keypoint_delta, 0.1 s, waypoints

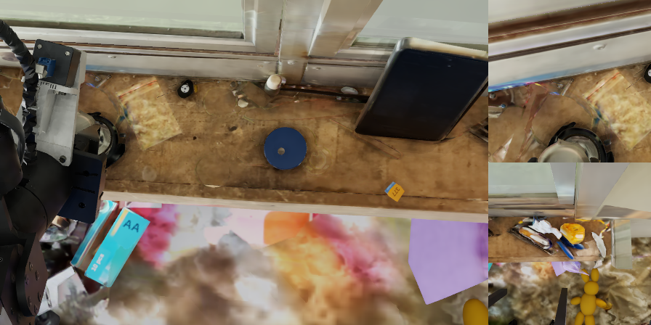R 382 407 8, 3 89 46, 100 1 -7, 93. L -148 672 106, 14 81 57, 97 1 -25, 33. Camera 726, 1 99 11, 100 -1 0

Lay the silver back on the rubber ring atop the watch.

R500500500 L506510496502499498512498501
